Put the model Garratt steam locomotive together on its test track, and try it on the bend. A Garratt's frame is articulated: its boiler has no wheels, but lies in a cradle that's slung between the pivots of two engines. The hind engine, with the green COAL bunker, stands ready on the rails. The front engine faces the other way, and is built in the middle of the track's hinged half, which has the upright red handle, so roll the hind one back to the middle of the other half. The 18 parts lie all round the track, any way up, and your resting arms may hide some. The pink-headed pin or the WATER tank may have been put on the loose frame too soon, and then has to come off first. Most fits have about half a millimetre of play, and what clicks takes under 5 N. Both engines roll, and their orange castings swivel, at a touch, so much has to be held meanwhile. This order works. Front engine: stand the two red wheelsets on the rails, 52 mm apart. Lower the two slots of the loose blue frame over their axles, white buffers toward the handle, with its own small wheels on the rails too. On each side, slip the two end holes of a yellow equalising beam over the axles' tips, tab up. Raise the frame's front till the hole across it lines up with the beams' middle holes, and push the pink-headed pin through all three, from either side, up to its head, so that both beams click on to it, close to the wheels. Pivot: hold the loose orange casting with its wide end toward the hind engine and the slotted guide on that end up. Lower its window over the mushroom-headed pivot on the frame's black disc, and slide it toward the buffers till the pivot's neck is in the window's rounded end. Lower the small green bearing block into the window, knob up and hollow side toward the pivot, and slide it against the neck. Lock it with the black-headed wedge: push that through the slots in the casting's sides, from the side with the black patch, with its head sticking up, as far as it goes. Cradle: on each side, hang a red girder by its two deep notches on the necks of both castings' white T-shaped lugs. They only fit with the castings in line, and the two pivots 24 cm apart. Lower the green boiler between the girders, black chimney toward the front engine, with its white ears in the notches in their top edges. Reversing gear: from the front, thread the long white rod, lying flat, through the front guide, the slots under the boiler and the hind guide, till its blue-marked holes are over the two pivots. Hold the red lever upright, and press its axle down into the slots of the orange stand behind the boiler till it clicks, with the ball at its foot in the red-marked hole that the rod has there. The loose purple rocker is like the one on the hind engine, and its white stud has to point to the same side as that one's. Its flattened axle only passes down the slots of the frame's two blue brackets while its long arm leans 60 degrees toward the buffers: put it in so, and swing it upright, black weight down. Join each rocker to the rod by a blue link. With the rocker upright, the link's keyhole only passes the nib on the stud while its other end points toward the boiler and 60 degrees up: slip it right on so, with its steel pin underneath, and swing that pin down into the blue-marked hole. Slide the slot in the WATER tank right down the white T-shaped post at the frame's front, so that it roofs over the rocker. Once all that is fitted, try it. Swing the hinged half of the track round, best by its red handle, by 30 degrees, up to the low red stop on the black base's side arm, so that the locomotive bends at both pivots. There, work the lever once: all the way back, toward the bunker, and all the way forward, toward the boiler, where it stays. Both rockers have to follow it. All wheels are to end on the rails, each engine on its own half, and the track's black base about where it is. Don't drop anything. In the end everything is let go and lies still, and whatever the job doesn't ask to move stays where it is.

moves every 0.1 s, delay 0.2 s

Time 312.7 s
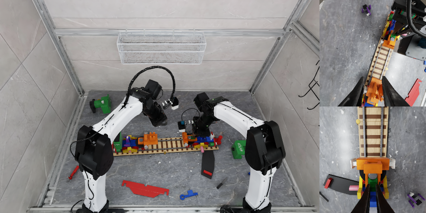C550 R542702366474597501494498600012 L504676375547586518541496409036

R494501499
R495501500
R495501500
R495501500
R495500500
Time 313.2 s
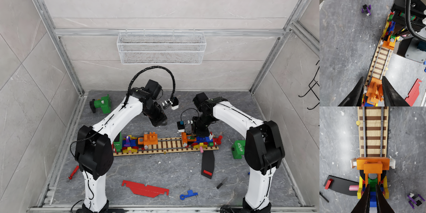C550 R541702366474597500495498600012 L504676375547586518541496409036

R496500500
hold
hold
hold
hold
